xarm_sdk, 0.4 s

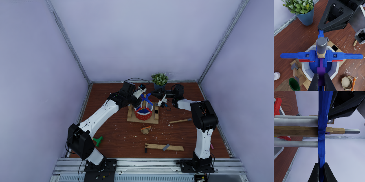R 430 -42 219, 7 100 1, 0 -1 100, 11. L 358 48 239, 47 -53 -71, -76 -66 -1, 13. Camera -104 50 895, 64 3 -77, 1 -100 -3
right.set_servo_cartesian([430.4, -42.0, 219.0, 89.4, 0.1, 176.1])
right.set_gripper_position(96)
left.set_servo_cartesian([358.2, 47.9, 238.6, -178.9, -44.9, -49.8])
left.set_gripper_position(119)

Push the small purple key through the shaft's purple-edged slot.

right.set_servo_cartesian([423.7, -37.9, 219.0, 89.4, 0.1, 177.6])
right.set_gripper_position(0)
left.set_servo_cartesian([365.7, 39.6, 244.1, -178.4, -46.7, -50.6])
left.set_gripper_position(87)
